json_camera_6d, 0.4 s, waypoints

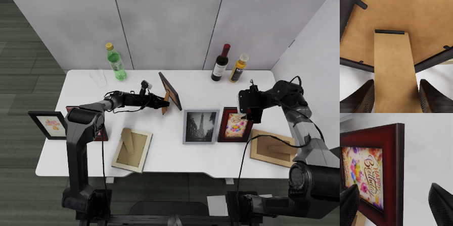R 302 -19 743, -19 21 96, 0 -98 22, 73. L -25 -55 897, 89 5 45, 40 39 -83, 46. Camera 848, -1 -44 -90
{"right": {"position": [0.302, -0.019, 0.743], "rotation": [-0.981, -0.046, -0.188, 0.004, -0.976, 0.217], "gripper": 0.073}, "left": {"position": [-0.025, -0.055, 0.897], "rotation": [0.217, -0.920, -0.327, 0.402, 0.389, -0.829], "gripper": 0.046}}

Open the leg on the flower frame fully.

{"right": {"position": [0.302, -0.019, 0.743], "rotation": [-0.981, -0.047, -0.188, 0.005, -0.976, 0.217], "gripper": 0.073}, "left": {"position": [-0.026, -0.050, 0.900], "rotation": [0.242, -0.914, -0.326, 0.400, 0.400, -0.825], "gripper": 0.002}}
